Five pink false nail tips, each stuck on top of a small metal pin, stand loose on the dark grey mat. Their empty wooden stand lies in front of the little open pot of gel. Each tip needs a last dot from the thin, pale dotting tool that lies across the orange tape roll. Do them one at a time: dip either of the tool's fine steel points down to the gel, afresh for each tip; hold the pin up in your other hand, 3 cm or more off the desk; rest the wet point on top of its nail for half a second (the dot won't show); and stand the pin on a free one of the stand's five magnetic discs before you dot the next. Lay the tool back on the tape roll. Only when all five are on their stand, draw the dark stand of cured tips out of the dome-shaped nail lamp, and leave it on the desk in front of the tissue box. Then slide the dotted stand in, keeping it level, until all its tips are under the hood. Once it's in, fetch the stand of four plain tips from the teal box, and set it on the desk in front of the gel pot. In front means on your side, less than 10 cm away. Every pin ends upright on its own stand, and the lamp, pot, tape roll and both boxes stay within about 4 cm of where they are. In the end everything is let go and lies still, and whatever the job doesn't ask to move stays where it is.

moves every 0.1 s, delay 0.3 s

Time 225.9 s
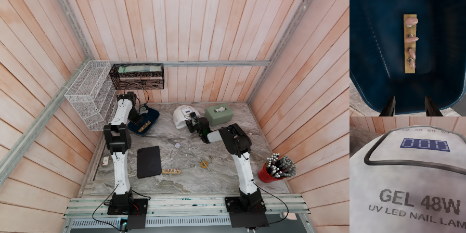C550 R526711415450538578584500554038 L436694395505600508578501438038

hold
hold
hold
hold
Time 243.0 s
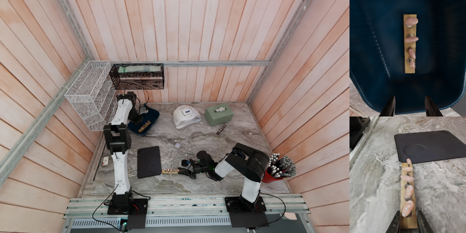C550 R506713321411545502502499600022 L436694395505600508578501438038

R503493499
R505488498
R508474497
R511462498
R517461509500506500490
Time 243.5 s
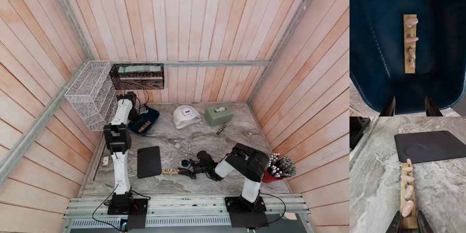C550 R506713321411546502502500600022 L436694395505600508578501438038

R523470519498511499490
R528489529496517497490
R529502535495521496490
R521505527496517496490
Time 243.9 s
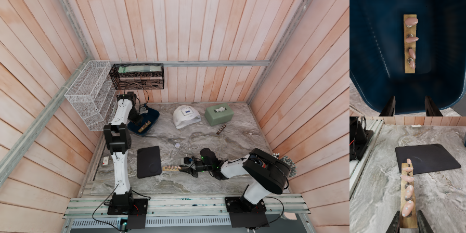C550 R509699323409542508507496600022 L436694395505600508578501438038

R520501530498518498490
R520497535499520500490
R517496531500517500490
R519494536501519501490
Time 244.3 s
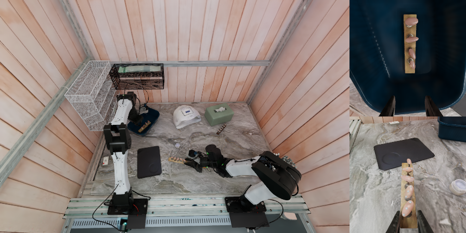C550 R516701332414546522525500597022 L436694395505600508578501438038

R519493539502520501490
R515492534502517502490
R517494539502519502490
R516494542503520502490
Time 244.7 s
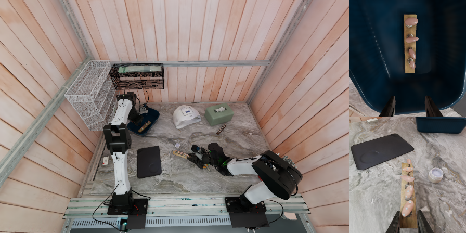C550 R522702341420548536542501591022 L436694395505600508578501438038

R513491539504518502490
R514489544505519503490
R514487548505520503490
R513488544505518503490
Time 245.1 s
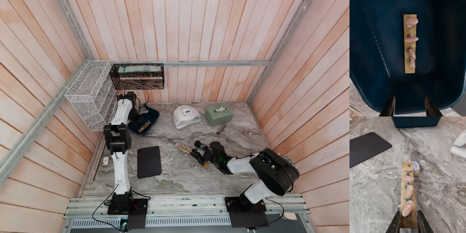C550 R528705350429550549558501582022 L436694395505600508578501438038

R514491545505520503490
R515492547505521503490
R513493543505519503490
R513491543505519503490
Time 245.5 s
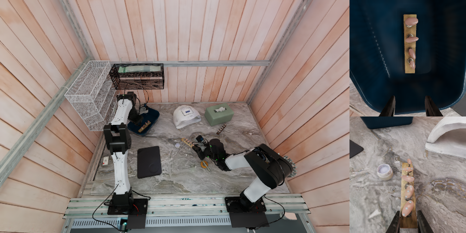C550 R531706359437550560569501572022 L436694395505600508578501438038

R512489539506517503490
R511490538506516502490
R511490535505514502490
R509489528505511502490
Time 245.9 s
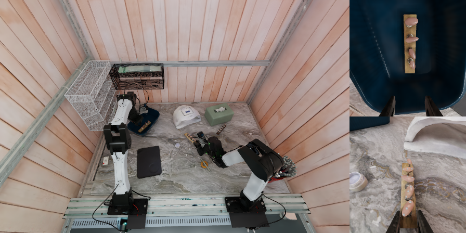C550 R535708370449550570581501558022 L436694395505600508578501438038

R508488525505510502490
R507489522505509502490
R506490521504508502490
R506490520504507502490
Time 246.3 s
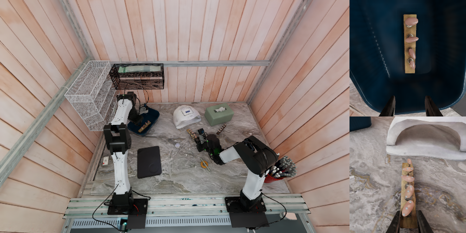C550 R538709376457549576587500550022 L436694395505600508578501438038

R506489520504507502490
R506490520504507502490
R505490518504506502490
R504489516504505501490
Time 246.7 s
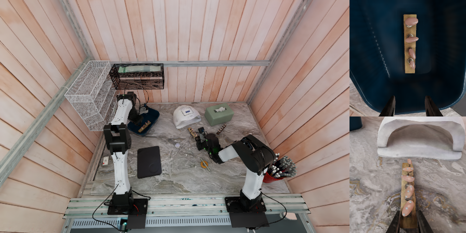C550 R539710379460549578589500545022 L436694395505600508578501438038

R503488513505504501490
R502487512505503501490
R502488511504503502490
R501488511504502502490
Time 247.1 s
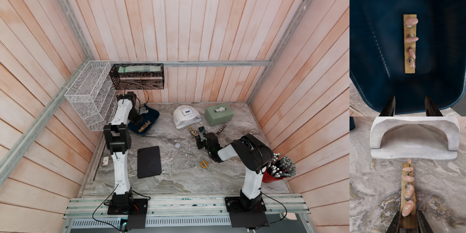C550 R540711381463549579591500542022 L436694395505600508578501438038

R501489509504502502490
R501493506503502501490
R500497503
hold
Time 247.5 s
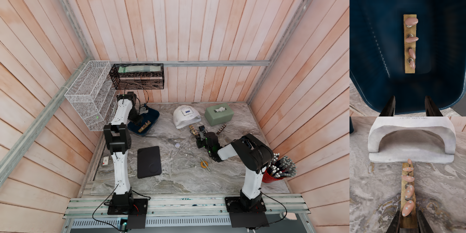C550 R540708383464547581591500541022 L436694395505600508578501438038

hold
hold
hold
hold
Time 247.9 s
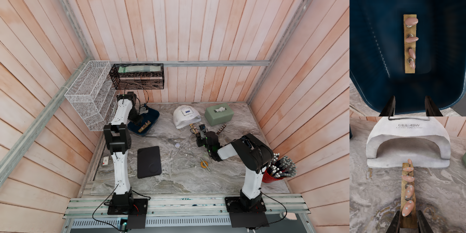C550 R540707384465545582592500539022 L436694395505600508578501438038

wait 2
R497501508
R493501517
R487501529
R485503534
R485507537497499499490
R486510536496499498490
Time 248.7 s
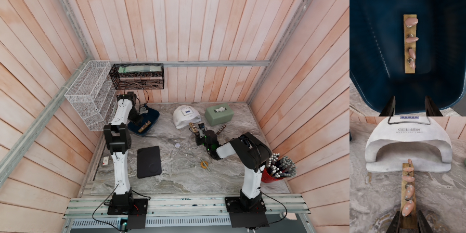C550 R538707388465544583592500539022 L436694395505600508578501438038

R486513533495498497490
R487513528495498497490
R490513520495498497490
R492513515495498497490
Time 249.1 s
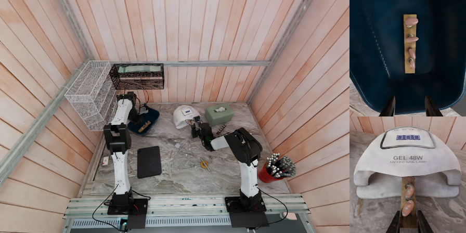C550 R532706404466541584593500538022 L436694395505600508578501438038

R493513512495498497490
R494511511496498498490
R495510509496497498490
R496510506496497498490
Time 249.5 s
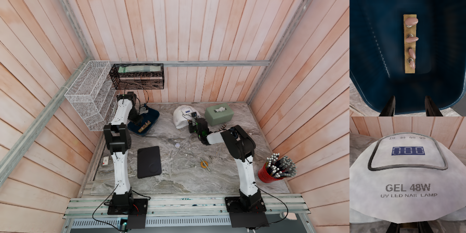C550 R529707412466542584593500537022 L436694395505600508578501438038

R497509504496498498490
R496510503496498498490
R496512503497498498490
R496513504497498498490
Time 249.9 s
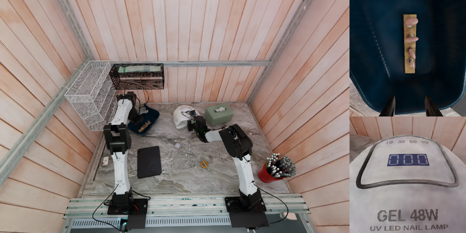C550 R527707416466542584593500538022 L436694395505600508578501438038

R497513502497498498490
R498510500497497498490
R498506499497497498490
R499505498498498498490
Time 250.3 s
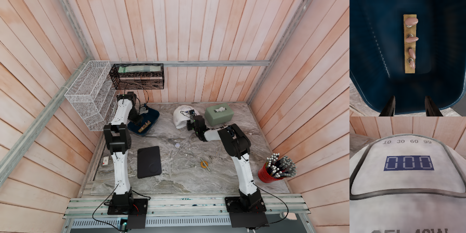C550 R526709418466543584593500538022 L436694395505600508578501438038

R499505498498498498490
R499506498498498498490
R499506498498498499490
R500504498
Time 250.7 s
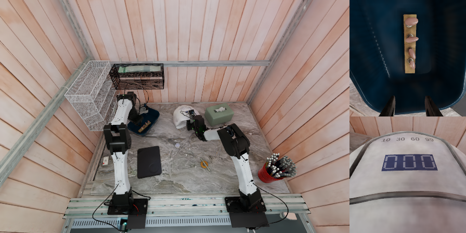C550 R526709418466544583593500538022 L436694395505600508578501438038

R500503499
hold
hold
hold
